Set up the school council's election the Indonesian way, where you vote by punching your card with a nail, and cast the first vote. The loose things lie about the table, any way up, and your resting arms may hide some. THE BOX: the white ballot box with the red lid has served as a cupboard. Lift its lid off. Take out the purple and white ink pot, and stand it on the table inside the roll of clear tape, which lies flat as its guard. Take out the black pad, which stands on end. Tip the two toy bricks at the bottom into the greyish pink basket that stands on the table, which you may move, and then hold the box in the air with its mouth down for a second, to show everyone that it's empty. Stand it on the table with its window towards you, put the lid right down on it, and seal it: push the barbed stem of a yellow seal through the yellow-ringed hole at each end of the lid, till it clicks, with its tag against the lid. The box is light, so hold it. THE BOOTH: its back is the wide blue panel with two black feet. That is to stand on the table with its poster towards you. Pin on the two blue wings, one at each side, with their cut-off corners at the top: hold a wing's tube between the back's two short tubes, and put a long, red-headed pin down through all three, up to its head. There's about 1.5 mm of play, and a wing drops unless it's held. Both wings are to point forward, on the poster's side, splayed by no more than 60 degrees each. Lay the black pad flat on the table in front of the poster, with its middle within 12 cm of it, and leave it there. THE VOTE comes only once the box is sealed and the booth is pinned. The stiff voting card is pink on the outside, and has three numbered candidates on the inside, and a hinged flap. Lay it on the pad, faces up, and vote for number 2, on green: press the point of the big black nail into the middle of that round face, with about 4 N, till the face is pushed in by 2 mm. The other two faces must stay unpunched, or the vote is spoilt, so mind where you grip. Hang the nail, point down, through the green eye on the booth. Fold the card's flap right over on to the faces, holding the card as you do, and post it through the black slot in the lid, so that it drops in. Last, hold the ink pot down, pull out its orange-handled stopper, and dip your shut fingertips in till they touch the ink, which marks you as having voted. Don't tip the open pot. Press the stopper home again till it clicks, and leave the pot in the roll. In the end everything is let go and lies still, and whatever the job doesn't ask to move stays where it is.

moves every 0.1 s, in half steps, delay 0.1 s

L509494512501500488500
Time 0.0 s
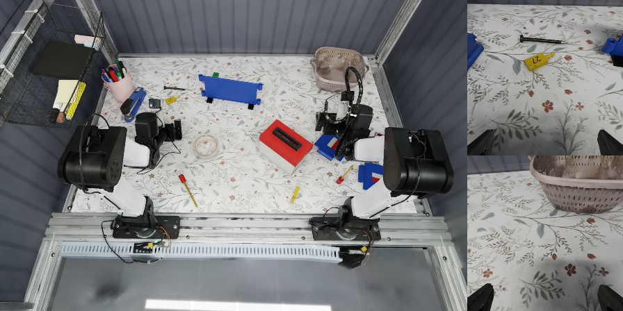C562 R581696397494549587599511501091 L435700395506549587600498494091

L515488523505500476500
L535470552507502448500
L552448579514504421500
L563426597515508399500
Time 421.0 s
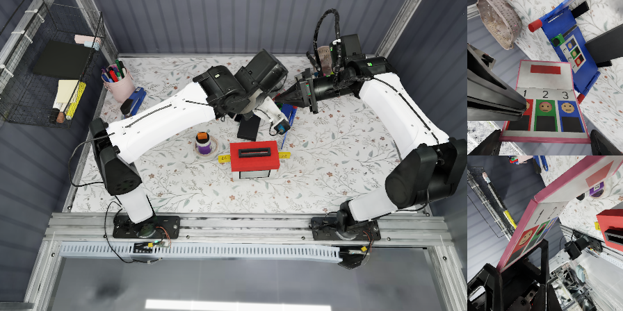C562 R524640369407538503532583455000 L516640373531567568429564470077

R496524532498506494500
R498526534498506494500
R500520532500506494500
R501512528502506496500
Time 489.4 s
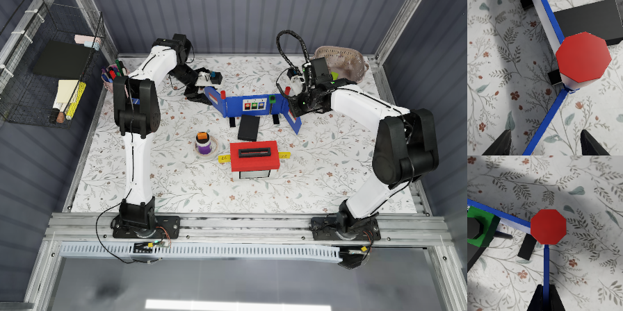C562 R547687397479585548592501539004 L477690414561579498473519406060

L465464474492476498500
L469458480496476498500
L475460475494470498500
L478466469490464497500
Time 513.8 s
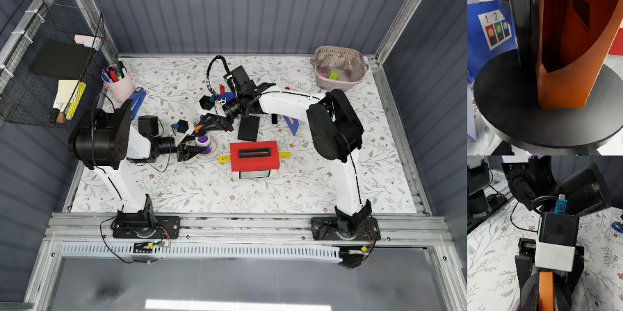C562 R469678369413541471466494594010 L469700372593526525525500403049

R584444528 L502498498
R598438531
R598436529
R591438517502494502490 L502498498502502498518
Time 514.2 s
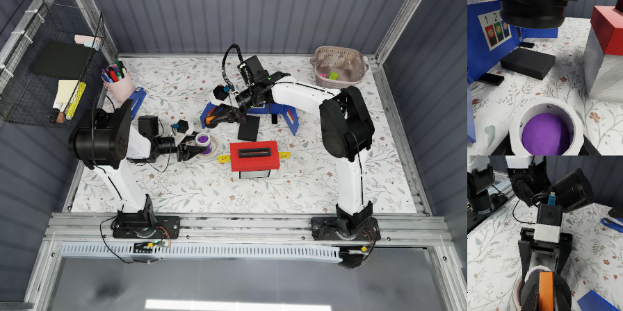C562 R480672375412540474468493594010 L469700372593526525525501403049

R587444510500492502490 L502498498502502498518
R572456500498492500490 L494496496502502498516
R558468495496494500490 L488486493504504496500
R535486486494496498490 L469478488504504496500
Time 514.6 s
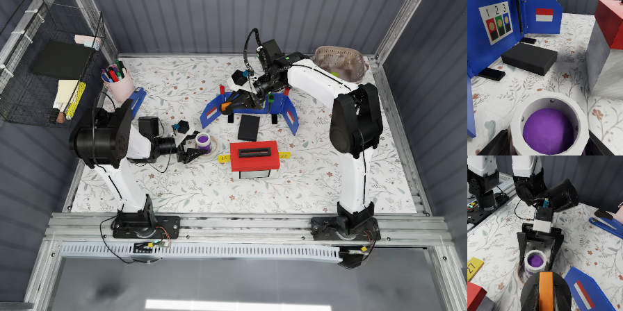C562 R491664380412540474468489594010 L469702372592528525527499404065

R521494487494496498490 L455468486506506496500
R513496489494498500490 L443458483508506494500
R510494491 L443452475507510490500
R508492496 L458456468505512488500
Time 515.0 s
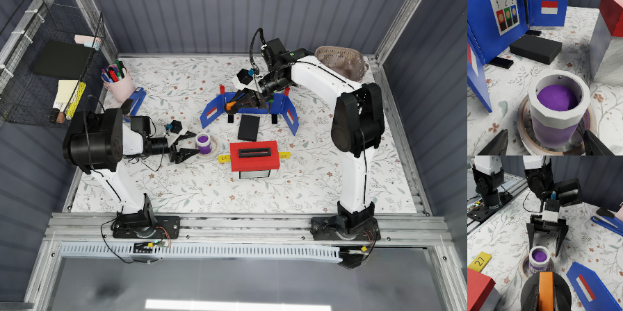C562 R494663379413540473466490594010 L461702373591532527529501404065

R508494496 L476458465505512486500
R508494496 L493452474487508489500
R508494496 L498446492470502492500
R508494496 L499426512446494501500
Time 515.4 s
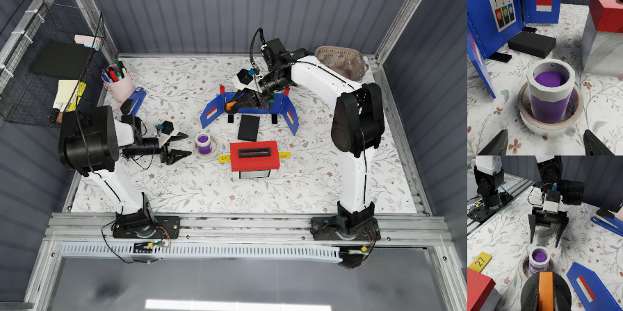C562 R494663379413540473466490594010 L456699370591534523525498403065

R508494496 L501416518427488512500
R508494496 L502404504411478519500
R508494496 L507400484403472523500
R506494494 L506412462401466527460
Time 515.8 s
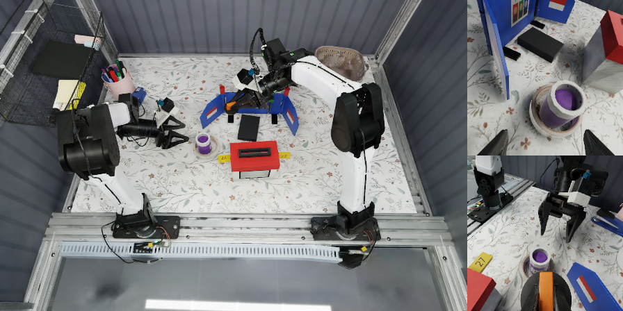C562 R494663379413540473466490594010 L455688376586549516532474409065

R504494496 L506420454405462529460
R504496498 L510444451406454535460
R504496500 L514462453404448541474
R504496500 L518484463412440547485
